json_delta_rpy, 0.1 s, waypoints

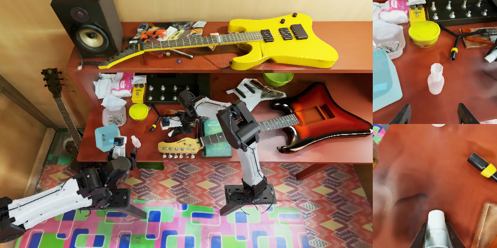R 293 19 24, -20 61 -77, 95 31 -1, 21. L 186 203 95, 85 -16 -51, -18 -98 0, 56. Camera -148 -45 931, 47 0 -88, -3 -100 -1

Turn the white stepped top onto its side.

{"right": {"position": {"x": -1.3, "y": 1.0, "z": -2.8}, "rotation": {"roll": 2.1, "pitch": -0.2, "yaw": 1.2}, "grip": 0.36}, "left": {"position": {"x": 0.3, "y": -0.3, "z": 0.5}, "rotation": {"roll": 0.2, "pitch": 0.5, "yaw": 0.1}}}
